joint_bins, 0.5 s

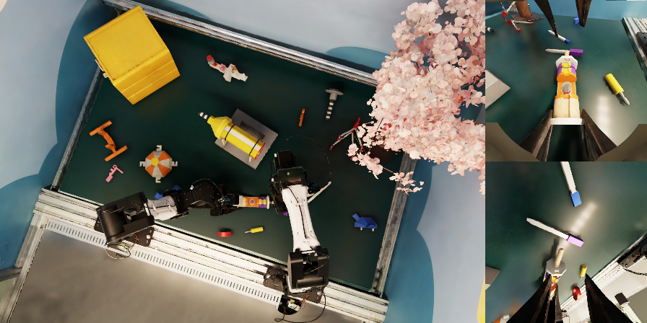R joints 25 105 80 -79 -4 82, 248 -176 86, -24 -3 -97, -81 -55 22, 46. L joints -51 105 29 45 20 11, 209 -40 23, 24 -83 -51, -96 -29 1, 44. Camera 173 -67 1404, 12 4 -99, 30 -95 0

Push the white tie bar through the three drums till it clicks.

123 86 70 180 162 79 100 128 128 128 128 128 128 0
